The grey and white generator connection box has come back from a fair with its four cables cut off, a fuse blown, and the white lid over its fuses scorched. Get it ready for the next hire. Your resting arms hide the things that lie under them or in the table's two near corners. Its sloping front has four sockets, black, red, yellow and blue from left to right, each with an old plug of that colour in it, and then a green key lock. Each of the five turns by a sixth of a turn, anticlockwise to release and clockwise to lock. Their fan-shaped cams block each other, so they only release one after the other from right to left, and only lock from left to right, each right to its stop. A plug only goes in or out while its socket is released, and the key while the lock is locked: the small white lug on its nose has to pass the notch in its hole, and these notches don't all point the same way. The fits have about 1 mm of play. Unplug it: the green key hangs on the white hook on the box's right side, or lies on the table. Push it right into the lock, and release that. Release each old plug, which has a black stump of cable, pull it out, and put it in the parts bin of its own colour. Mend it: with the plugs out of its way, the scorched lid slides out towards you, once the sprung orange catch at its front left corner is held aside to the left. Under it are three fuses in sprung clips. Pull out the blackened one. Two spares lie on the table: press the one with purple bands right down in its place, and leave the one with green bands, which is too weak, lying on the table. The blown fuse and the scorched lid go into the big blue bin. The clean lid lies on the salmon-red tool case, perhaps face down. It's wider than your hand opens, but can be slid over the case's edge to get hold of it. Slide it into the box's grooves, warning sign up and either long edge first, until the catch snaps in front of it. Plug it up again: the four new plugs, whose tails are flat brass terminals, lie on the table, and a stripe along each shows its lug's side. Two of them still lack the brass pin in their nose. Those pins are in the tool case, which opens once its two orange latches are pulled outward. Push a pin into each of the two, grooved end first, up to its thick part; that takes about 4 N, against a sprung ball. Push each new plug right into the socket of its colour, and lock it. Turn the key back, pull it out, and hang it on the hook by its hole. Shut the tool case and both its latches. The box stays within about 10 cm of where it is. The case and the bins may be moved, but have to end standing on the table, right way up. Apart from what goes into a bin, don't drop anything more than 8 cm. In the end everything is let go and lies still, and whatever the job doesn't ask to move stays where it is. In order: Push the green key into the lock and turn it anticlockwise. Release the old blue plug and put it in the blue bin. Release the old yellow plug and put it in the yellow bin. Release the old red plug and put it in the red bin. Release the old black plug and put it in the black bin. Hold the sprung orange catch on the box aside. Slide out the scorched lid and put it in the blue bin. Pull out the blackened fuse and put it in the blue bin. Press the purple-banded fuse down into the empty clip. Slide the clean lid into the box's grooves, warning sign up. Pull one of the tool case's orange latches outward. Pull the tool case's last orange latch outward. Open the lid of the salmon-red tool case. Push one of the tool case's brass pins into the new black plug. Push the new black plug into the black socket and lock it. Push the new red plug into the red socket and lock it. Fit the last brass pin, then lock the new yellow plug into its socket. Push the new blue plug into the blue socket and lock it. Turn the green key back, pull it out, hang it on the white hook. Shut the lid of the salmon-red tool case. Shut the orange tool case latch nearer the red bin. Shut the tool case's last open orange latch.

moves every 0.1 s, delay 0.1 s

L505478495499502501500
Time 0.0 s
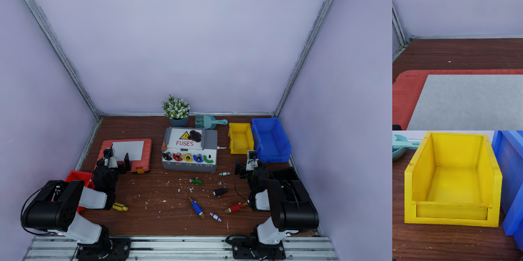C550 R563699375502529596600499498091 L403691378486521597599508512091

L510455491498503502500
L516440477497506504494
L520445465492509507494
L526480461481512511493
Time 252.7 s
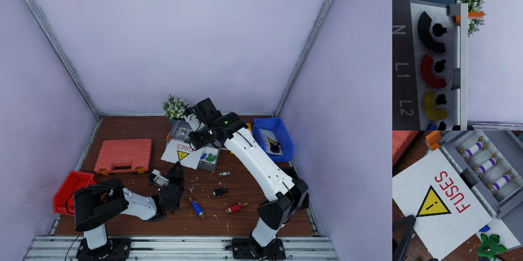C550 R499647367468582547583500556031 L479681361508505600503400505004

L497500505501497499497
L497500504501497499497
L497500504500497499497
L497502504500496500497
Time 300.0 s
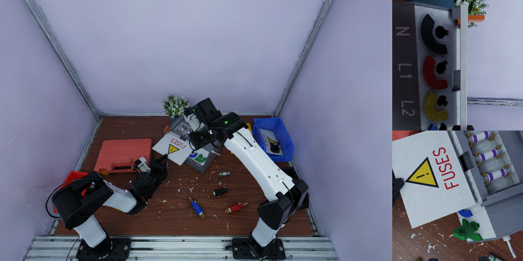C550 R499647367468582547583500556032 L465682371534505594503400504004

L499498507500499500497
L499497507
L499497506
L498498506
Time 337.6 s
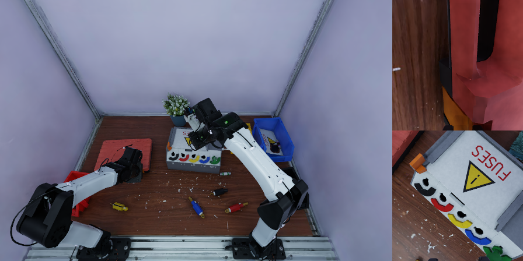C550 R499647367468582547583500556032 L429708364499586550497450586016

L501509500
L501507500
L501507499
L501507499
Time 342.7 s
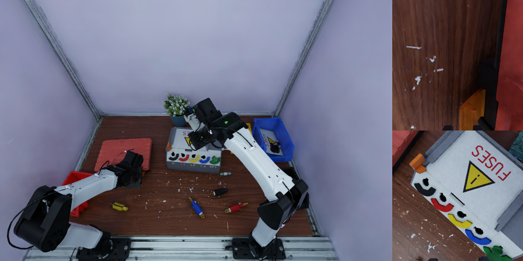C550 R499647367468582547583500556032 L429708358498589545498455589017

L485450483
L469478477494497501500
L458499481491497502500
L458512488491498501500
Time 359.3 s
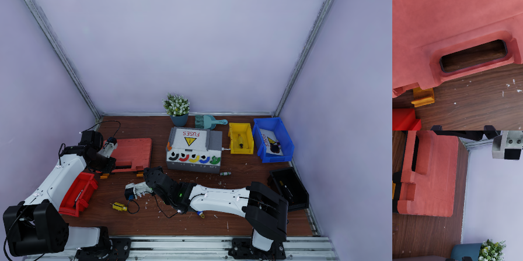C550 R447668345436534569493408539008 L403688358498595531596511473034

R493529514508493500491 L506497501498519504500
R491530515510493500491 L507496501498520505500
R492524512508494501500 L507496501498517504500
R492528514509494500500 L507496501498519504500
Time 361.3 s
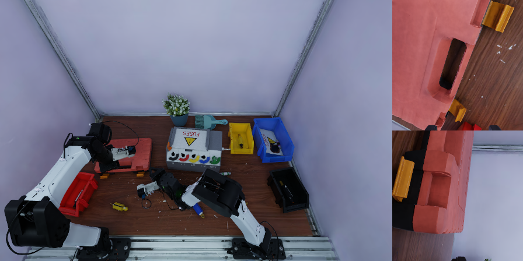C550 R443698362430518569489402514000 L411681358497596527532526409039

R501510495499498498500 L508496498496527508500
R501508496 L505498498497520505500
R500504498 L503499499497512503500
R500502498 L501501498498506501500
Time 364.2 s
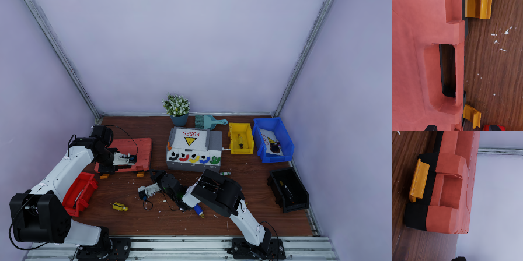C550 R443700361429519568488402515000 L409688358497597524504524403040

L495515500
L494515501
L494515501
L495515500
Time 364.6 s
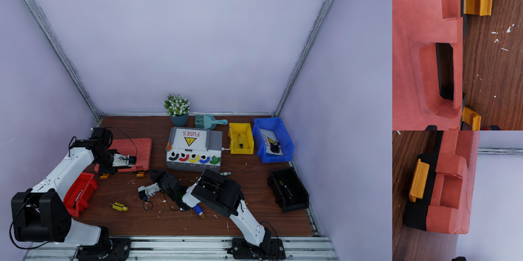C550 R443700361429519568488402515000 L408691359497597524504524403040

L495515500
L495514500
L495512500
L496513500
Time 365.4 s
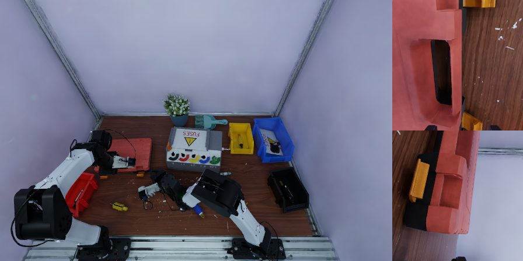C550 R443700361429519568488402515000 L406695359497597524504524403040

L495515500
L495515499
L495515499501500499500
L495515499
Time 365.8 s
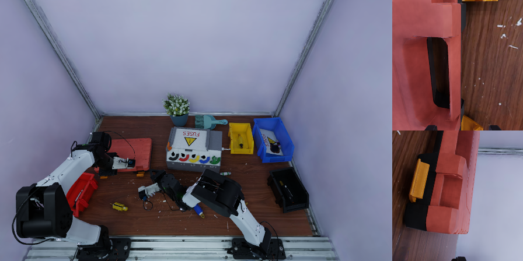C550 R443700361429519568488402515000 L405698360497597524504524403040

L495514500
L496512500
L498513500
L498514499
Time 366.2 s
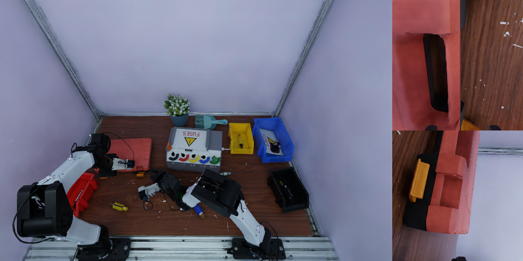C550 R443700361429519568488402515000 L404701360497597525504525403040

L498515499
L498514499
L498513500
L499514500
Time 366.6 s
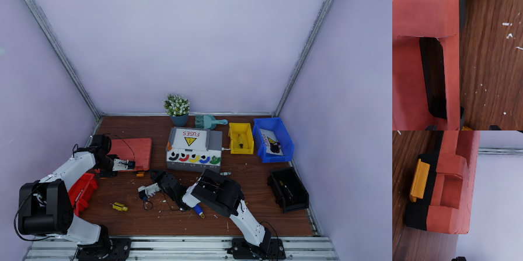C550 R443700361429519568488402515000 L404703361498597525504525403040

L499515500
L499514499
L499514499
L499514499
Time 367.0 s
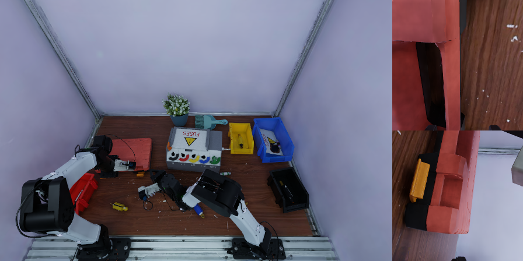C550 R443700361429519568488402515000 L403706361498597525504525403040

L500515499
L500514499
L500510502500500499491
L500508504500500499491
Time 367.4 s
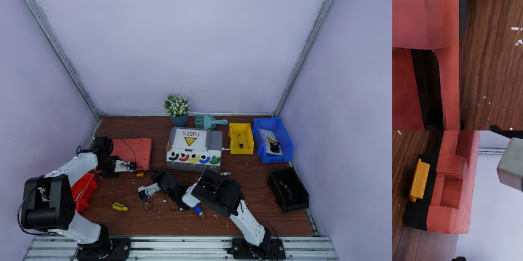C550 R443700361429519568488402515000 L403708362498597525504525403038

L499506506500500499495
L499503508
L499500507501500500493
L499499505501500500493
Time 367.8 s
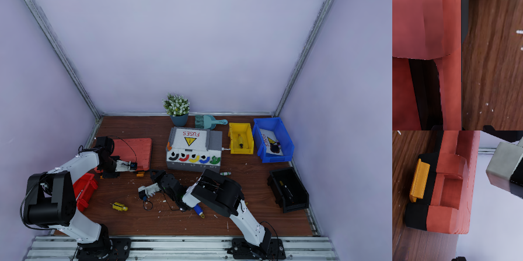C550 R443700361429519568488402515000 L404710363498597523504524403030

L499500503
L499501502
hold
hold
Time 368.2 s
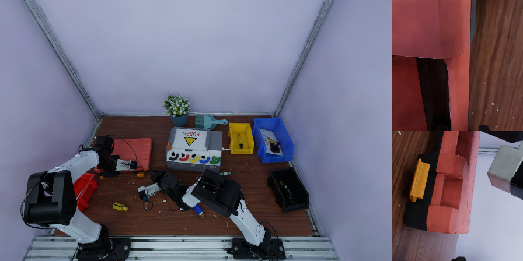C550 R443700361429519568488402515000 L404710364498597524503524403025

L499500501501499500475
L499500501501499500475
L499501499500499500490
L500501499500500500490
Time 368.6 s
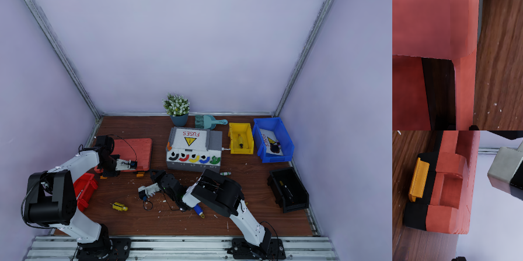C550 R443700361429519568488402515000 L403710364498597525504525403010

L500501499500500500490
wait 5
L499496500498500500507
L499490502497500500500
L499485503495500500500
L499480505495500500500
L499477505494500499500
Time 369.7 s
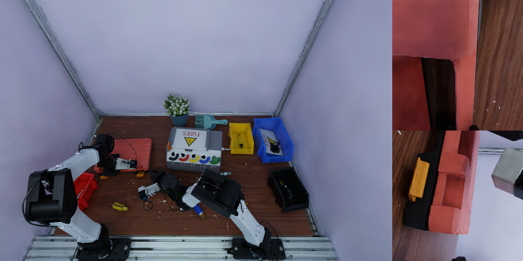C550 R443700361429519568488402515000 L403708364498598521504521402011

L499476505493500499500
L499474505492500499500
L499473505491500499500
L499469506489500499500
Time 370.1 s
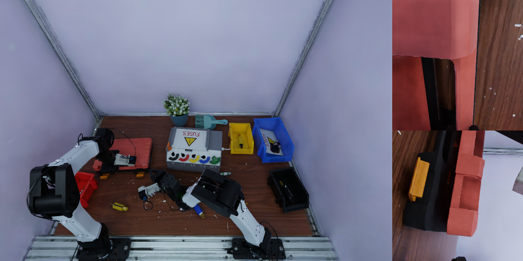C550 R443700361429519568488402515000 L403704365499599511504511401011

L499465507487500499500
L499472506491500500500
L499481503496500500500
L500488499
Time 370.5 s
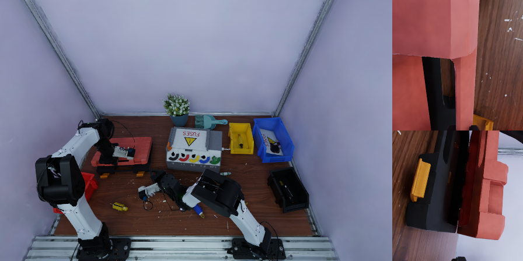C550 R443700361429519568488402515000 L403697367500600498504498400011

L500489500
L499489501
L499489501
L499490501
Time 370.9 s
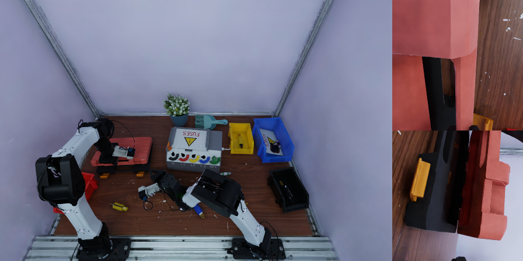C550 R443700361429519568488402515000 L403697367500600498504498400011

L499492502
L499494502
L499496502
L499497502
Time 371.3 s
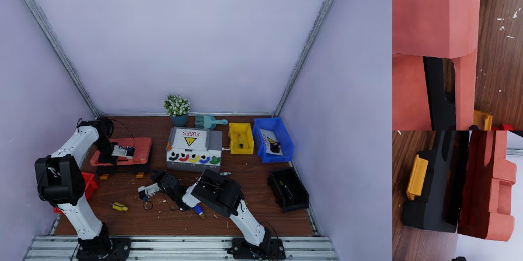C550 R443700361429519568488402515000 L403695366500600497504497400011

L500497502
L500497502
L499497502
L499498502
L499498502
L500498502
L500498502
L500498502
L500498502
L499499502
L499499501
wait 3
R492502506 L500501501500500500490
R484504513
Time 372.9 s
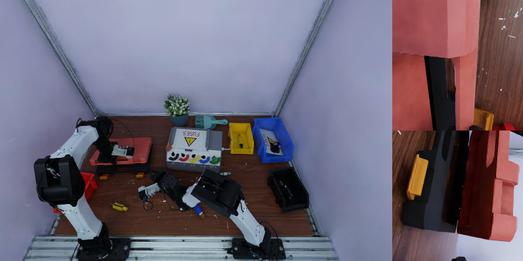C550 R443701361429520568487402515000 L403694367500600498504498400011

R477505519
R475502522
R476501523
R476501523
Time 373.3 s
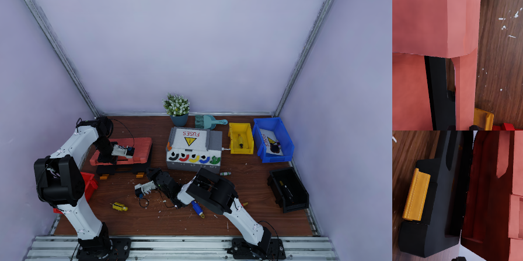C550 R437704365429520568487402516000 L403694367500600498504498400011

R475503523
R476505522
R484503516
R492501509
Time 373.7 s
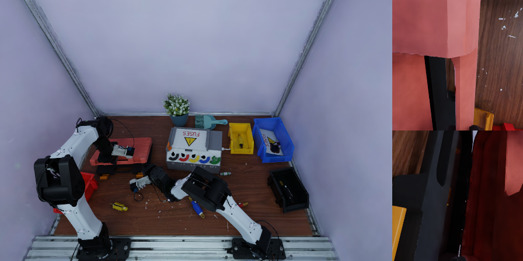C550 R429705372429519568488402516000 L403694367500600498504498400011

R496491505501500500500
R496481505502500503500
R495474505503500505500 L500501500
R494466506504500506500 L500501499499500499490
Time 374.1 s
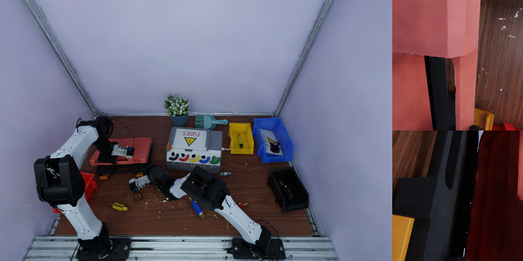C550 R429707373430521568486402516000 L403694367500600498504498400011

R494467506504500506500 L500501499499500499520
R495467506504500506500 L500501499499499499520
R496469505504500505500 L500502499499499499516
R496468505504500506500 L501505491496500499500
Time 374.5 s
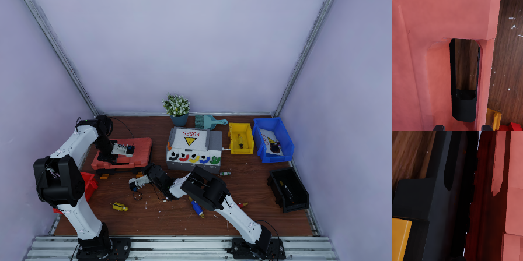C550 R429707373430522568486402517000 L403693369500600502504502400029

R495465505505500507500 L501506487493500499500
R495465505505500508500 L502507487493500499500
R495465505505500507500 L501495487498500499500
R495466505505500507500 L501486489501500500500
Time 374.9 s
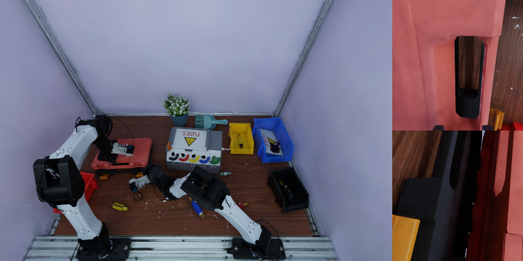C550 R429708373430523567485403517000 L403693369500600502504502400029

R495467505504500507500 L501479491505500500500
R496473503504500506500 L501481494505500500500
R497483501502500505500 L501490494510500500507
R498495498 L501500493515500501507
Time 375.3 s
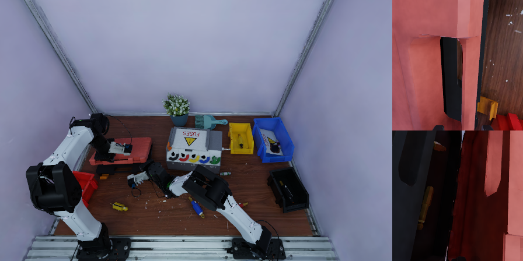C550 R428699375429516569490401513000 L403687367499600508504508400031

R499504497 L502502493521500501509
R499507497 L501497501527500502505
R500507498 L500494509531500503507
R500507499 L500495512532500503505
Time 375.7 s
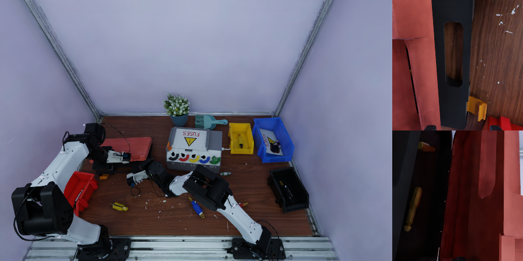C550 R428697375429514569492401512000 L403688360498597524505524403042

R501507499 L500495513532500502507
R501507499 L500493514532500503505
R501507499 L500490515533501503507
R501507499 L500488515533501503505
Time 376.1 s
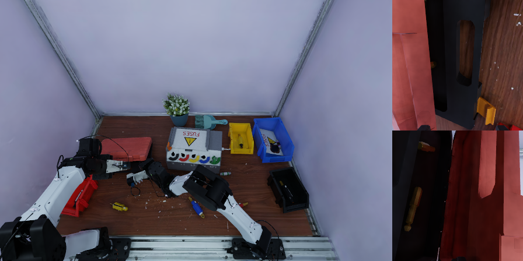C550 R428697375429514569492401512000 L403689357496587548504549413050

R501506499 L500488517526501502500
R501506499 L500487519518501501500
R501506499 L500487519512501500500
R501506499 L501491515508501500500
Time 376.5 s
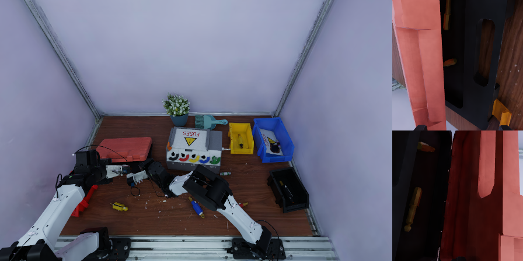C550 R428697375429514569493401513000 L403688358494576565503565424054

R501506499 L501495511505501499500
R501506499 L502496510504502499500
R501506499 L502498508503501499500
R501506499 L501499505
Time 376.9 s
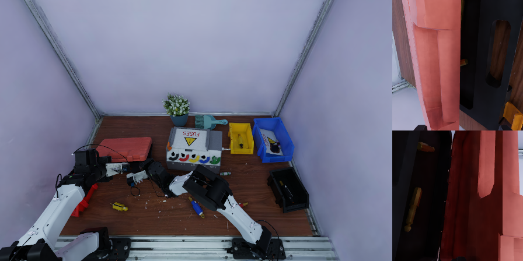C550 R428697375429514569493401513000 L403686360495573568503568427054

R501506499 L501500503
R501506499
R500505500 L501502500
R500505500 L501502499
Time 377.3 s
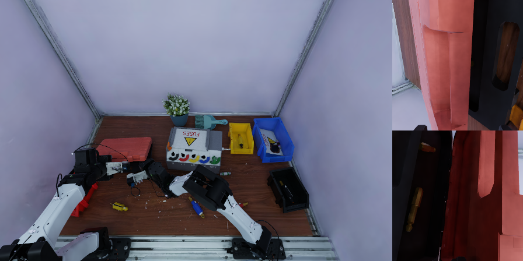C550 R428698375429514569493401513000 L403685362495572569503570428054

R500504500 L501502498
R500504500 L500501498
R500504500
R500504500
R500504500
R500504500
R500503501
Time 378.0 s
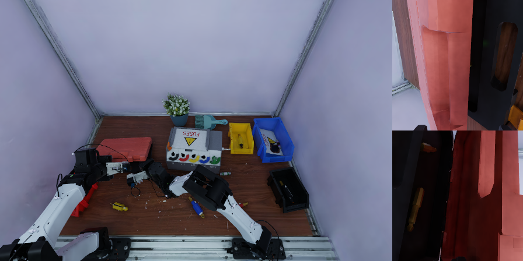C550 R428698375429514569492401513000 L403686361495572569503569428054

hold
hold
hold
hold
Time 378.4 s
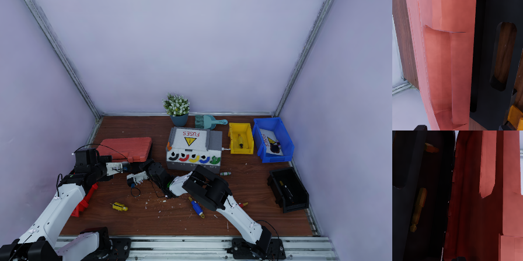C550 R428699375429515569492401513000 L403686361495572569503569428054

hold
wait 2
L500506508
L499511513500501501500
L498516517
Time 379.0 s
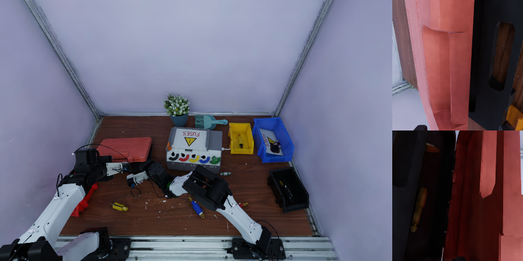C550 R428699375429515569492401513000 L403687362495573568503569427054

L498512513
L499505509
L499503509503500502500
L498507511
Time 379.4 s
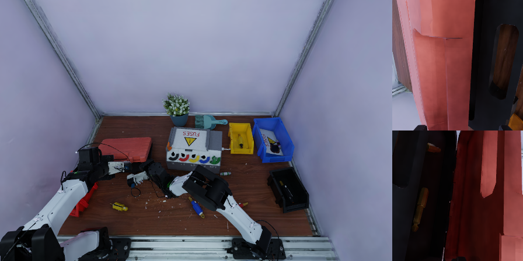C550 R428699375429515569492401514000 L403690364495574568503568427054

L498508509
R500498500 L498509509
L498508509
L498508509
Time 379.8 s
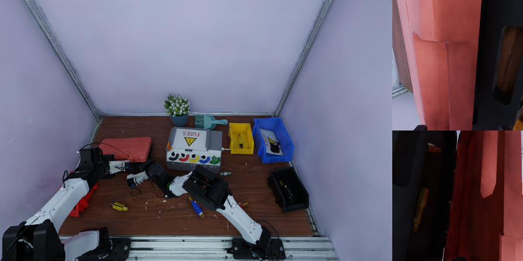C550 R428699375429515569492401514000 L403691366495573568503568427054

R500498500 L498509509
L498509509
L498509509
L498507507
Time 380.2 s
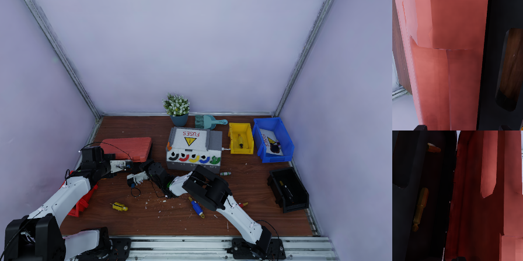C550 R428699375429515569492401514000 L402693368495573568503568427054

L498505505
L498504504
L498504503
L498504502
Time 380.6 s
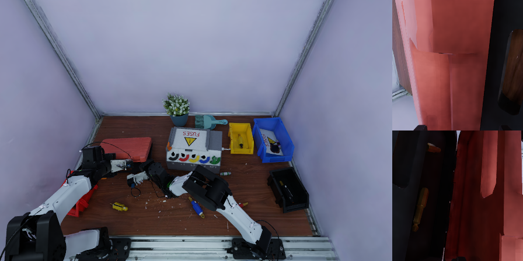C550 R428699375429515569492401514000 L402694369495572569503569428054

L498504502
L498502501
hold
hold
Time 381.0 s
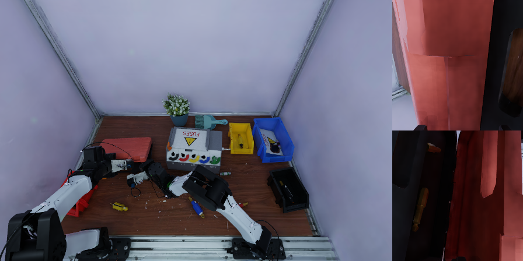C550 R428699375429515569492401514000 L402695370494572569503569428054

hold
hold
L500501500500501500468
L500502500500501500468
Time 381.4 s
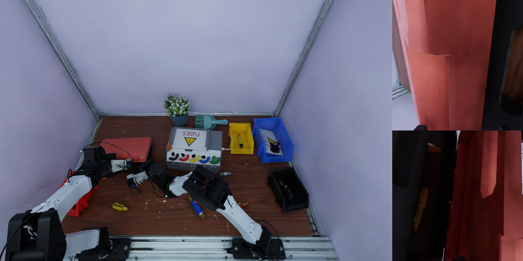C550 R428699375429515569492401514000 L402695370494572569503569428047

L500492506500501500482
L500481512
R500502500500500499500 L500467520
R500506499 L499457525500501500500
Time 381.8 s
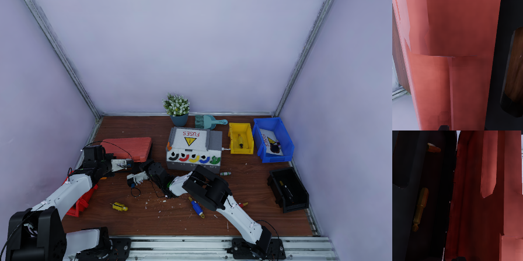C550 R428699375429515569492401513000 L402694371494573568503568427022

R501511499499500497500 L499452531
R502516499498500496500 L498450535503501500500
R502518499498500495500 L499461527503501500500
R502521498498500495500 L499466528
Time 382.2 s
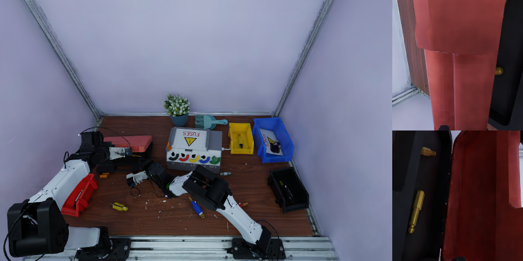C550 R427698375429513569493401512000 L401683379494574567502567426022

R503524498497500494500 L499469530
R503524498497500494500 L499472527
R503528498497500493500 L499471532
R503531498496500493500 L499473534
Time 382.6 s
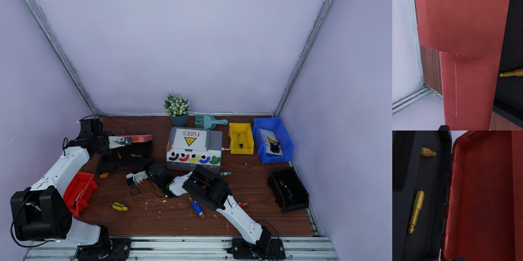C550 R427697375429513569494401512000 L401676388494574567502567426022

R503531498496500493500 L499476531
R513526487497499493500 L498479532
R523519477497499494500 L498483530500500499500
R530516470497499494500 L498484531
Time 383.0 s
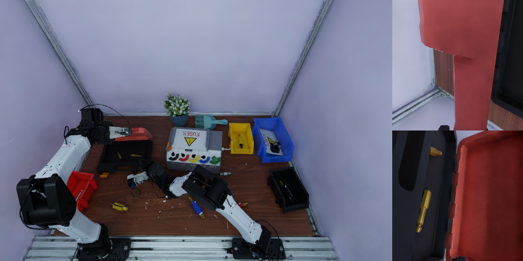C550 R429701374429516569491401514000 L400671398494574568502568426022

R531499467498499496500 L498486534
R529481469 L499490532
R529478473 L499492531
R520486482 L499495529
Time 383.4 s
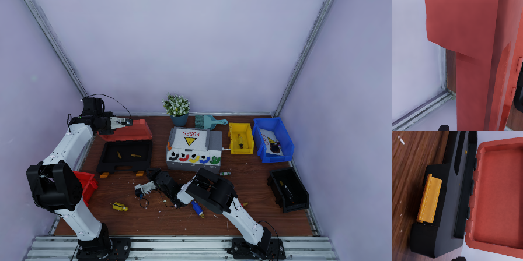C550 R438703364428521567486402516000 L400668409494573568501568427022

R512497491 L500497524
R507504496 L500498520
R507507497499501498500 L500498514
R507507496498501497500 L500499512
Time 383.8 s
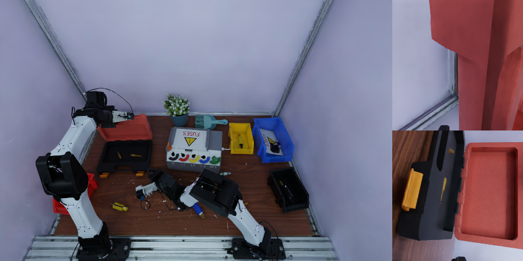C550 R440699361428517567489402514000 L399667418495573568501568427022

R507508496498501497500 L500499510
R506507497498501497500 L501500509
R503503498 L501501508
R501501499 L501501508
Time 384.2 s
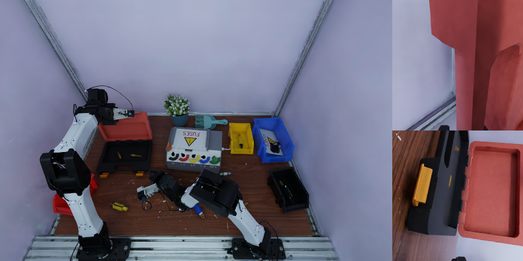C550 R442701361429519568488402515000 L399667421495573568501569427022

L501500508
R500502499 L501500507
R500502499 L501501503
L501501500497499499500
